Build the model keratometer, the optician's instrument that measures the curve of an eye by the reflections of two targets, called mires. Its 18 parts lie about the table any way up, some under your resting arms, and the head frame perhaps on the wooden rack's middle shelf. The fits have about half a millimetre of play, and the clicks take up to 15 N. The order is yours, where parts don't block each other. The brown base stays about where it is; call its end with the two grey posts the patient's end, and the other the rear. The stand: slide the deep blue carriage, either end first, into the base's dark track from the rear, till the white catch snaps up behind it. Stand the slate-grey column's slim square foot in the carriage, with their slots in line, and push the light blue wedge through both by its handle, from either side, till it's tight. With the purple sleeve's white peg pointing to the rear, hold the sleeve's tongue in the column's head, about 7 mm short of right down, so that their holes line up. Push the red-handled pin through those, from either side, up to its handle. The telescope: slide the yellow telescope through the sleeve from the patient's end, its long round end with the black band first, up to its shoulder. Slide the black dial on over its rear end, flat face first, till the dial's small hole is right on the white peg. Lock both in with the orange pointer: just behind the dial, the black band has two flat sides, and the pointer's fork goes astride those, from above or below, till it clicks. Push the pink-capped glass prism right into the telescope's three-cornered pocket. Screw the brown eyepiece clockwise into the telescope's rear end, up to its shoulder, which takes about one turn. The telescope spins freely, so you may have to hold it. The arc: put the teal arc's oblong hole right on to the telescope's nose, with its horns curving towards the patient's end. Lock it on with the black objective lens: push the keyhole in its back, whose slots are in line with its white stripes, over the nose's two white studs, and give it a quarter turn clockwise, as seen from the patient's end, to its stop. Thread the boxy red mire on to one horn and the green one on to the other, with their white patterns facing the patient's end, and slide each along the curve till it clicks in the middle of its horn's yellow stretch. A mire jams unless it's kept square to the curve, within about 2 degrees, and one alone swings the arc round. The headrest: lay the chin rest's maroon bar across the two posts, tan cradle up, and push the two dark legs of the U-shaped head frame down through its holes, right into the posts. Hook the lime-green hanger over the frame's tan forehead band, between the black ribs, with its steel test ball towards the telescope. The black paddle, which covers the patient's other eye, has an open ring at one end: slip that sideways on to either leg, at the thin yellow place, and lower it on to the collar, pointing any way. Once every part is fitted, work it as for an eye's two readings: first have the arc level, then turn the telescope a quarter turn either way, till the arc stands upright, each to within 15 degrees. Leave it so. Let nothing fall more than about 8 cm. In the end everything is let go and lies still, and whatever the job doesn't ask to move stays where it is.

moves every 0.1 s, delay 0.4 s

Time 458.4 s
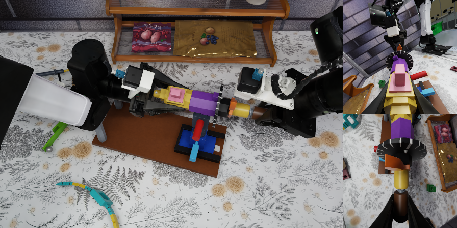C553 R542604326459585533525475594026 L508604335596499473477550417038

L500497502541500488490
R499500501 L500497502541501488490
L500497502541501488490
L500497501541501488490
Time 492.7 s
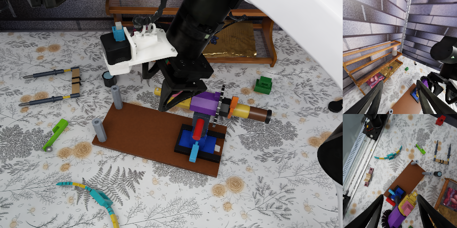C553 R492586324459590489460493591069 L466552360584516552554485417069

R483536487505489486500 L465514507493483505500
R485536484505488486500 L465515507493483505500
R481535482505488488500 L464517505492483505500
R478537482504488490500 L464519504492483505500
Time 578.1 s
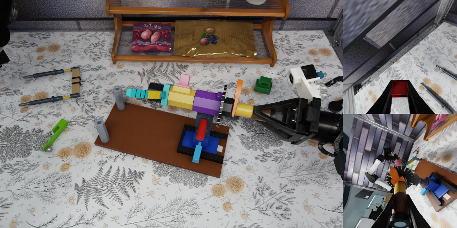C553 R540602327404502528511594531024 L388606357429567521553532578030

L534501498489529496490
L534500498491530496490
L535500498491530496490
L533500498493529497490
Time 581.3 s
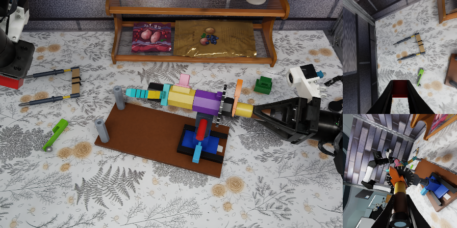C553 R540602327404502528511594531024 L419599353473584548594534493030

L528483489502527498490
L529479487504528498490
L530479487504529499490
L530481487504529499490
L530483487505530499490
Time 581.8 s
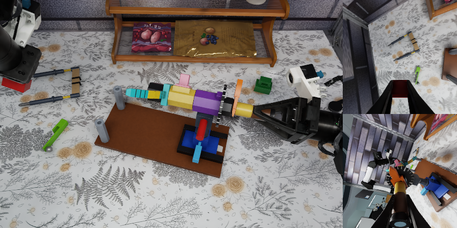C553 R540602327404502528511594531024 L423600352478585548592534482030

L529483486505530499490
L529482485507530499490
L530480485508530499490
L530481484508530499490
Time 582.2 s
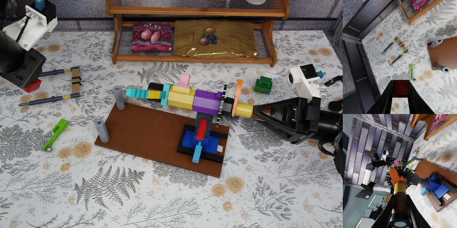C553 R540602327404502528511594531024 L432596348495584553583533456030

L530481484509530499490
L529481484510530499490
L529482482510529499490
L529481482511529499490
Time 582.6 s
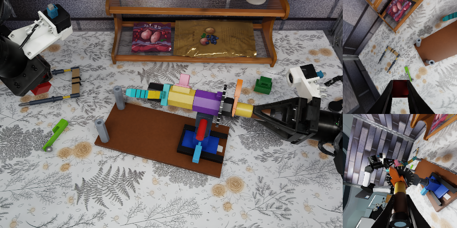C553 R540602327404502528511594531024 L440593343510583555568535435030

L529481482512529499490
L528481482513529499490
L527481481513529499490
L527481481514529498490
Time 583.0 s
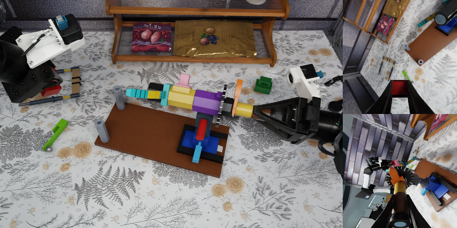C553 R540602327404502528511594531024 L448590339525580555548540422030

L527481480515529498490
L527482480515529498490
L528481480516529498490
L527482480516528498490
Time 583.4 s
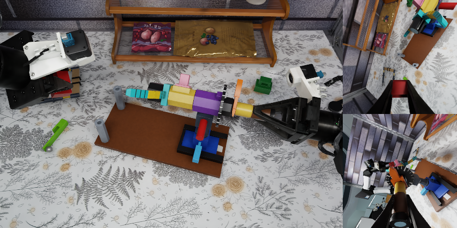C553 R540602327404502528511594531024 L455588334539575554525547416030

L529485480517528498490
L529486482517527498490
L523487487513521498490
L520488492510513497490
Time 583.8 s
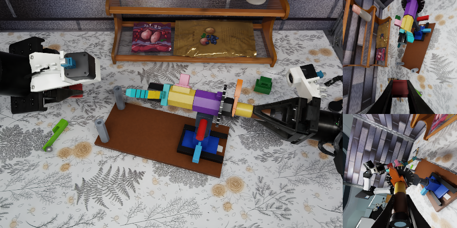C553 R540602327404502528511594531024 L462586329552570550503557418030

L518490495507508497490
L518493496504505496490
L514494498503502497490
L511495501503500497490
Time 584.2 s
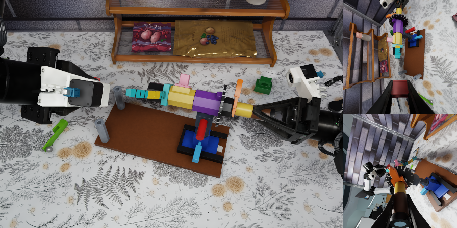C553 R540602327404502528511594531024 L468585325561565545485565425030

L510496502502499498490
L509497503
L509497503
L506497503
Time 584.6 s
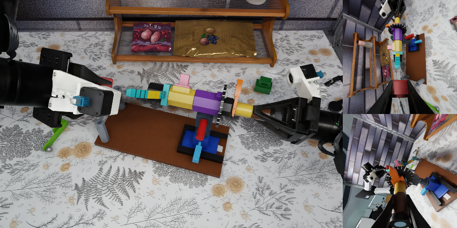C553 R540602327404502528511594531024 L474584323566562542480568430030

L503496503501498498490
L500496503
L500496502
L500496501
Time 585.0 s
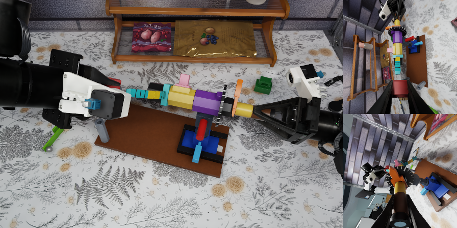C553 R540602327404502528511594531024 L477585323566562542480569431030

L500496501
L500496501
L500496501
L500497500
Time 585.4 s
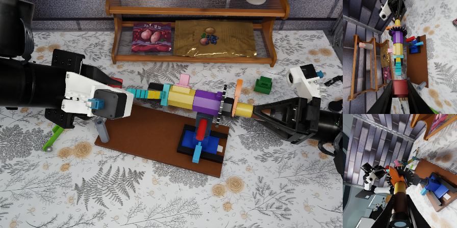C553 R540602327404502528511594531024 L478585323566562543480569431030

L500498500
L500498500
L499498499
L499498499
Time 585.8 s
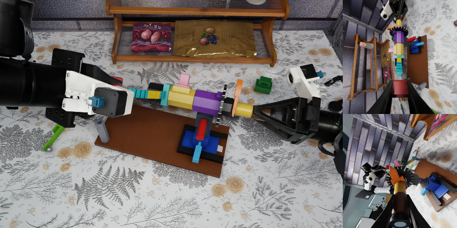C553 R540602327404502528511594531024 L478585324566561544482569430030

hold
hold
hold
hold
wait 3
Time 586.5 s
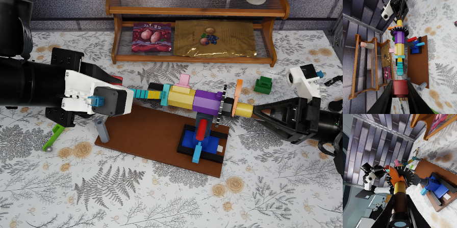C553 R540602327404502528511594531024 L478584324566561544482570431030

L499500501501498500490
L498501502502496500490
L502501500502496501490
L508502499501497502490
L510501500501498502490
L507501503501497501490
L503500505501497501490
L502500506
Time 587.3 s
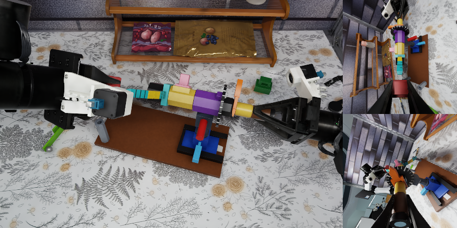C553 R540602327404502528511594531024 L478584323565561546483571431030

L502500505
L503500504
L503500504
L503500504
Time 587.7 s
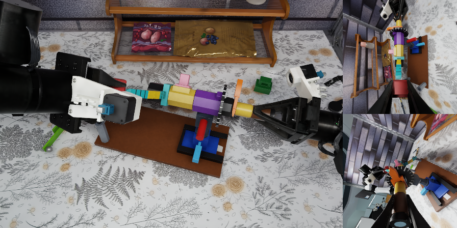C553 R540602327404502528511594531024 L480584322564561547482571432030

L502500503
L501498502500499500490
L501498502
L501498501501498500490
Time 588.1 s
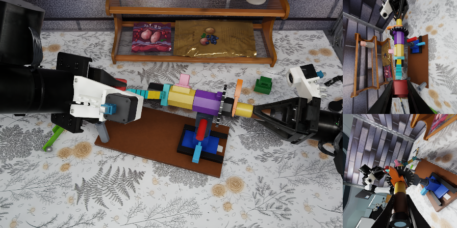C553 R540602327404502528511594531024 L480585322563562548482571432030

L501497501
L501497501501498501490
L499498502501497502490
L501498502501497502490
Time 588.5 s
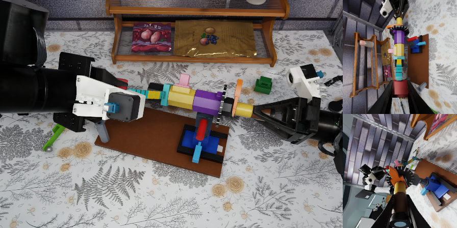C553 R540602327404502528511594531024 L480585323562562548483570431030

L503501501500497503490
L504503499499498503490
L504504499499498503490
L502504499
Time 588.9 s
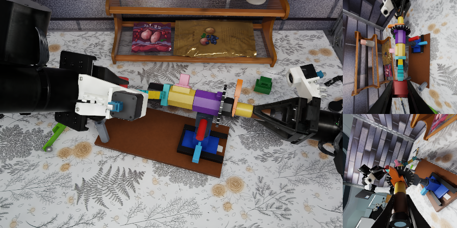C553 R540602327404502528511594531024 L481584324561562550484571432030

L501505498
L501505498
L501505498
L501505498
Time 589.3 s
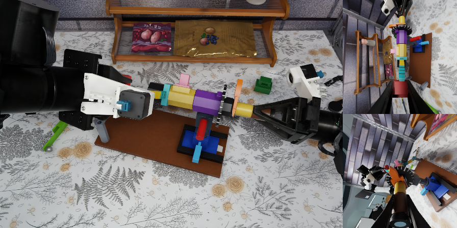C553 R540602327404502528511594531024 L482584324559562552484572432030

L501505498
L501505497
L501505497
L501504498
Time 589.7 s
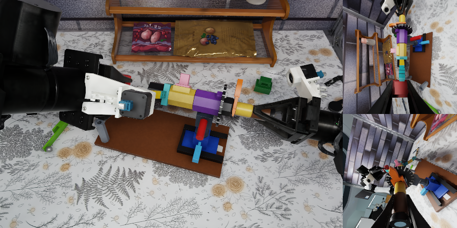C553 R540602327404502528511594531024 L482584324558562553484572432030

L501504498
L501504498
L501504498
L501504498
L501503498
L501503498
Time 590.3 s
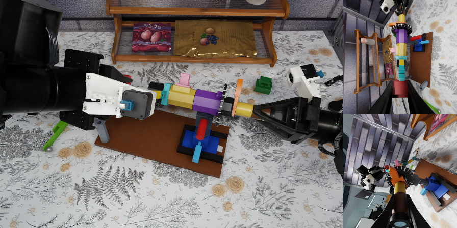C553 R540602327404502528512594531024 L482584324557563553484572432030

L501503498
L501503498
L501503498
L501503498
L501503498
L501503499
L501503499
L501503499
L501502499
L501502499
L501502499
L501502499
L501502499
L500502499
L499501499501503500490
L498501498502505499490
L499501497502505499490
L499499497503503499490
L495493502504499500490
L492493504505497501490
R501501502 L494493503505497501490
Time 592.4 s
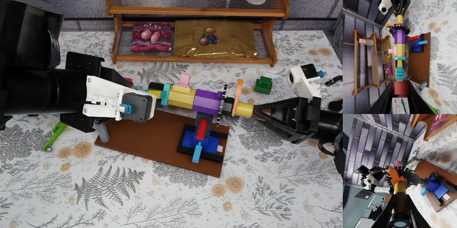C553 R540602327404502528512594532024 L483586323559564550482570431030

R501501502 L497493503504498502490
L495493504504497502490
L494494505504497502490
L494493504503498501490
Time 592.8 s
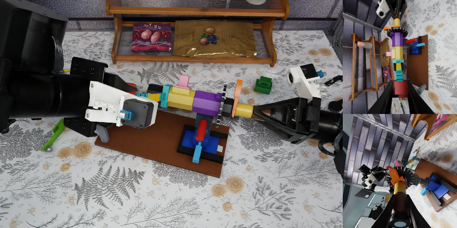C553 R540602327404502527511594532024 L484587322561563548481570431030

L495492503503498501490
L495492503503498501490
L495491503504497501490
L494492503504496502490
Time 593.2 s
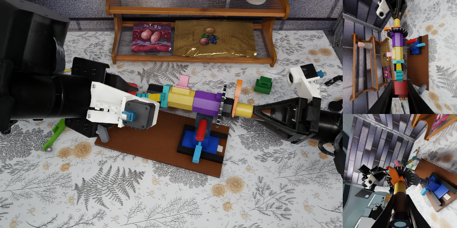C553 R540602327404502527511594532024 L484587322560563548480571432030

L493492504504495502490
L495493504503495502490
L498494504503496503490
L497494504503496502490
L497494503503497502490
L496494503502498501490
L496494503502498501490
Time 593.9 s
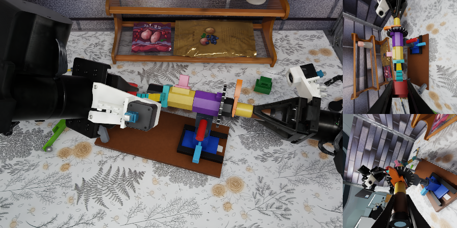C553 R540602327404502527511594532024 L484587322559564550480571433030

L496493503502498501490
L496493503502498501490
L496493503502498501490
L496494503
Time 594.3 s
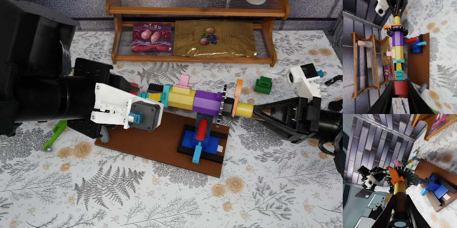C553 R540602327404502527511594532024 L485587323558564551480571433030

L496494502
L496494502502498500490
L497494502
L497494503
L498494502
L498494502
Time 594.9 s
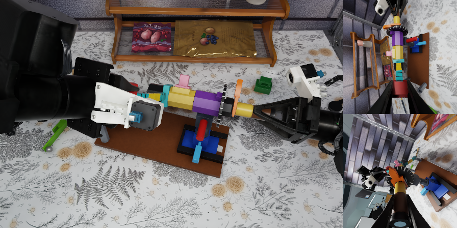C553 R540602327404502527511594531024 L484587323557565551480571432030

L499495502
L499495502
L499495502
L500495502
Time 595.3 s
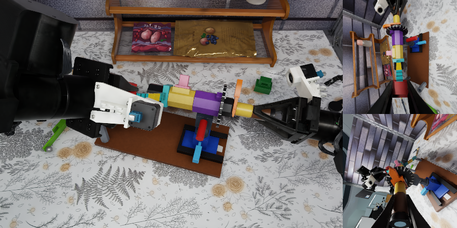C553 R540602327404502527511594531024 L484587323556565551480571432030

L500496502
L501497502
L501497501
L501497501
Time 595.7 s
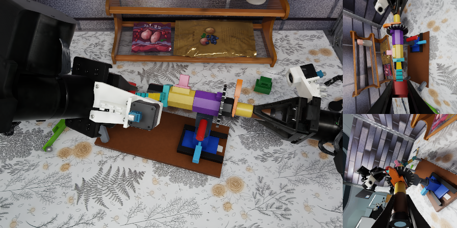C553 R540602327404502527511594531024 L484587323556565552480571433030

L501497501
L501497501
L501498501
L501498501
L501499501
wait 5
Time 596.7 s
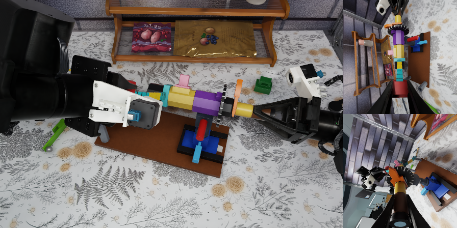C553 R540602327404502527511594531024 L484586323556564552481572433030

hold
L501502502500494504509
L503504504501488508500
L505506505501487509500
L506507507501488508500
L504506506500492505500
L504505504500495504500
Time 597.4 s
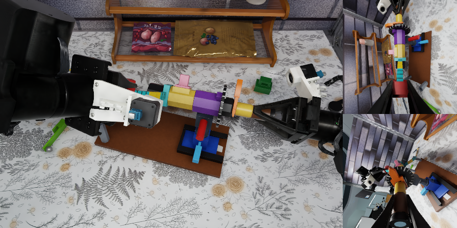C553 R540602327404502527511594531024 L484586323554564554481572434030

L507506503499497504500
L509507502499498504500
L510507501499499504500
L508506501
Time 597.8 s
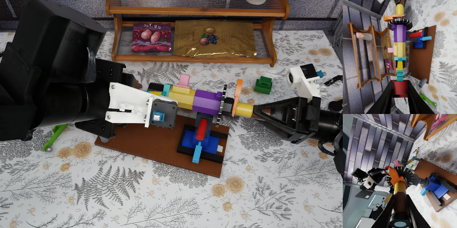C553 R540602327404502528511594531024 L485586324544566560483572433030

L507505500
L506504500
L506504500
L506504499
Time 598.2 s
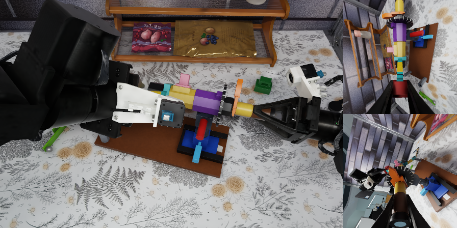C553 R540602327404502528511594531024 L487587324540567562482572433030

L506504499
L505504499
L504503499
L502502499
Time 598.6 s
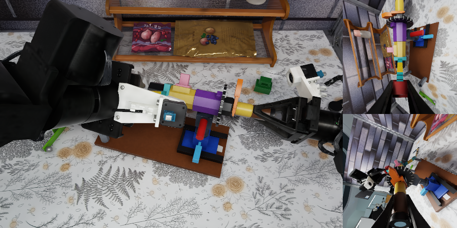C553 R540602327404502528511594531024 L487587324539568562482572433030

L502501499
L502501499
L501501499
hold
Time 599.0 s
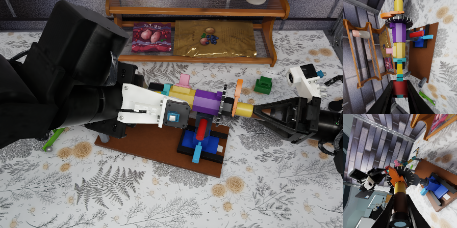C553 R540602327404502528511594531024 L488588325539568562481572433030

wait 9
L501502501500497501500
L502504504500494502500
L504506505501492504500
L504506506502491505500
L504505506502491506500
L503505506502491506500
L503504506502491507500
L502504505502491507500
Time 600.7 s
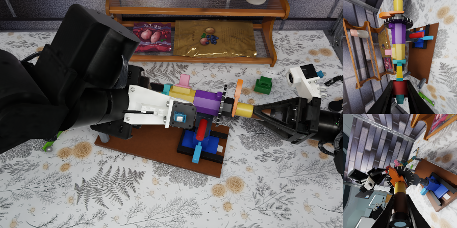C553 R540602327404502528511594531024 L489589325537569562482571432030

L502504505502491507500
L502505505502491507500
L503505505502491507500
L503505505502492506500
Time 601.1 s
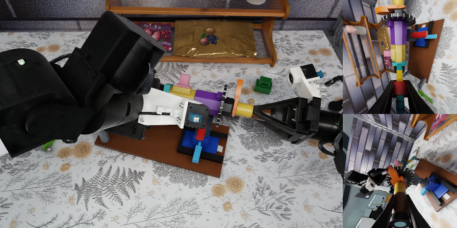C553 R540602327404502528511594531024 L492591326529570565482571432030

L502503504502494505500
L500502503502495504500
L500502502502495504500
L501502503502495504500
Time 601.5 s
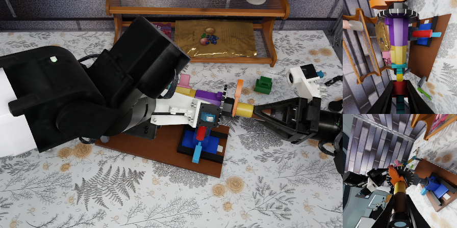C553 R540602327404502528511594531024 L493593328521571567482571432030

L503503503502495504500
L502502502501496504500
L501501501501497503500
hold
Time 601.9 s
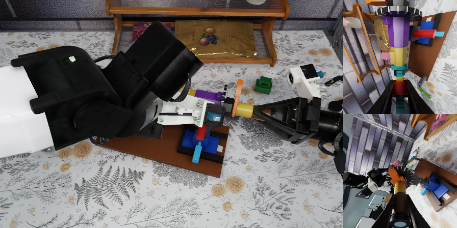C553 R540602327404502528511594531024 L494594329516571569482571432030

hold
hold
hold
hold
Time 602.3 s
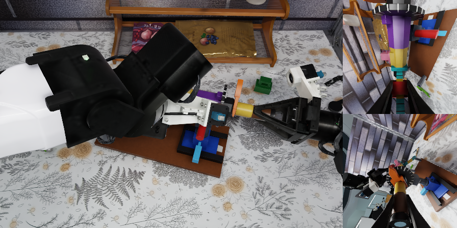C553 R540602327404502528511594531024 L495594329513571569482571431030

hold
hold
hold
hold
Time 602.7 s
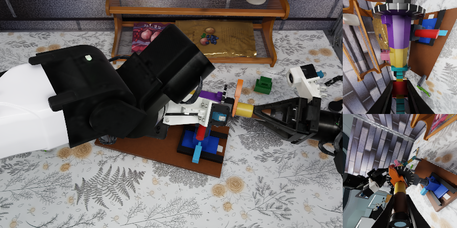C553 R540602327404502528511594531024 L495594329512571570482571432030

hold
L500500500500500500520
L500500500500500500520
L497499501501500500512
